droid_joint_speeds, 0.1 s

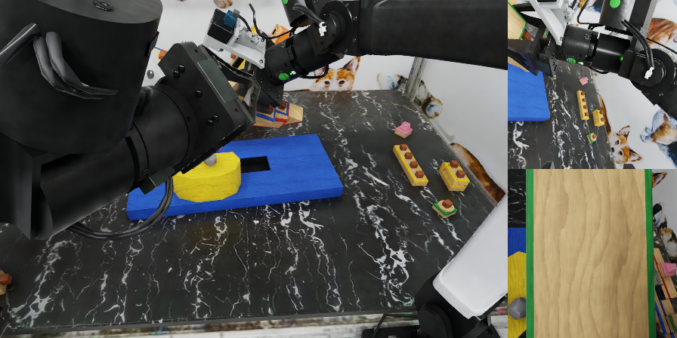R joints 27 88 76 -27 -28 -48, 348 -26 238, 37 74 -56, 91 -16 38, 64. L joints -95 72 72 -26 -60 -70, 113 -30 352, 82 -53 -22, -23 -66 72, 40. Camera -158 -35 505, 74 -4 -67, -6 -100 0

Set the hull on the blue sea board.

[0.00, -0.02, -0.21, 0.36, -0.16, -0.23, 0.75, 0.01, -0.14, 0.10, -0.38, 0.08, 0.21, 0.57]
